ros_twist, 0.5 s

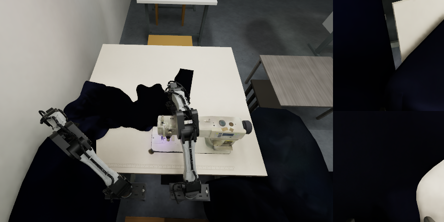R 472 -80 19, 5 4 -100, -89 -45 -6, 63. L 294 508 17, -1 -2 -100, 98 -19 -1, 9. Camera -83 -32 953, 52 0 -85, 2 -100 2

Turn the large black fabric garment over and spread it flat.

right_twist: {linear: {x: -0.001, y: 0.001, z: -0.008}, angular: {x: -0.01, y: -0.01, z: 0.00}}
right_gripper: {position: 0.064}
left_twist: {linear: {x: -0.001, y: -0.002, z: -0.001}, angular: {x: -0.02, y: 0.01, z: -0.03}}
left_gripper: {position: 0.000}
